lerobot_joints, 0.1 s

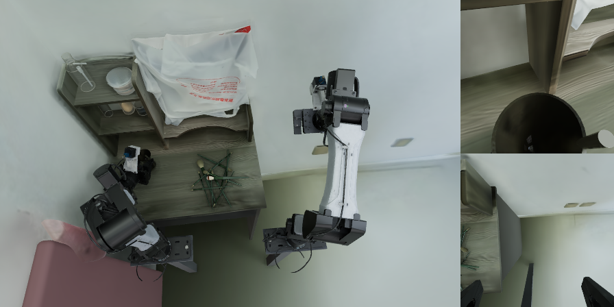R joints -14 76 97 -83 -6 -10, 273 -278 304, 47 0 -88, -3 -100 -1, 94. L joints 33 84 18 30 48 27, 319 287 73, 86 -33 -39, -35 -94 0, 45. Camera -152 -14 965, 47 -2 -88, -8 -100 -2
{"right_j1.pos": -13.7, "right_j2.pos": 76.2, "right_j3.pos": 97.0, "right_j4.pos": -83.5, "right_j5.pos": -6.1, "right_j6.pos": -10.5, "right_grip.pos": 100, "left_j1.pos": 32.6, "left_j2.pos": 84.0, "left_j3.pos": 17.8, "left_j4.pos": 30.4, "left_j5.pos": 47.9, "left_j6.pos": 27.4, "left_grip.pos": 47}

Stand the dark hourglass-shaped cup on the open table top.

{"right_j1.pos": -13.7, "right_j2.pos": 76.2, "right_j3.pos": 97.0, "right_j4.pos": -83.5, "right_j5.pos": -6.1, "right_j6.pos": -10.5, "right_grip.pos": 100, "left_j1.pos": 33.8, "left_j2.pos": 81.5, "left_j3.pos": 17.3, "left_j4.pos": 24.2, "left_j5.pos": 53.3, "left_j6.pos": 33.6, "left_grip.pos": 41}
